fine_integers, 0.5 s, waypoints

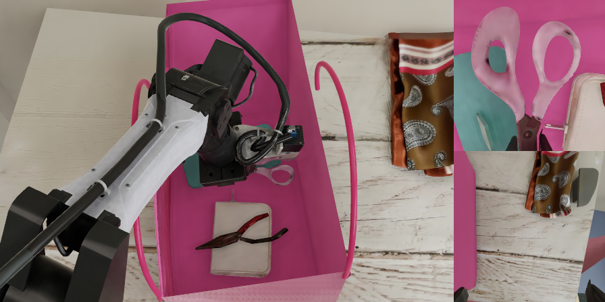R 281 -257 303, 47 4 -88, 10 -99 1, 92. L 369 25 68, 5 -30 -95, -100 -8 -3, 14. Camera 56 36 802, 42 1 -91, 2 -100 0
28061,-25653,30323,-30263,-1581,-7640,9180,36905,2486,6755,21501,-19943,3675,1432

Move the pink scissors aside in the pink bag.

28063,-25653,30334,-30261,-1582,-7646,9180,36122,2411,2330,21824,-19396,2831,870
